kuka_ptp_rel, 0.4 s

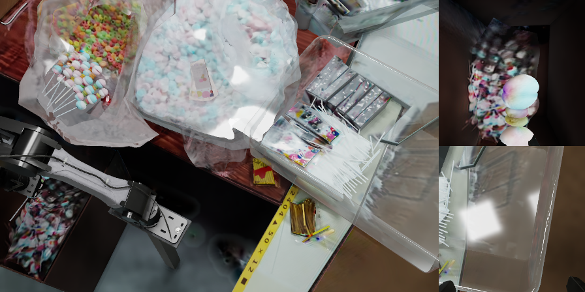R joints -12 77 102 -87 -6 -11, 273 -347 324, 47 2 -88, 1 -100 -2, 92. L joints 104 136 81 -34 17 96, -50 703 -94, 28 5 -96, 12 -99 -2, 16. Camera -204 -4 1095, 40 20 -90, 46 -89 0

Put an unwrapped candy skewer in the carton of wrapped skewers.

L: PTP_REL {A1 0.03, A2 -2.69, A3 -0.17, A4 -2.35, A5 -0.07, A6 0.08}
L: GRIP(89.8)
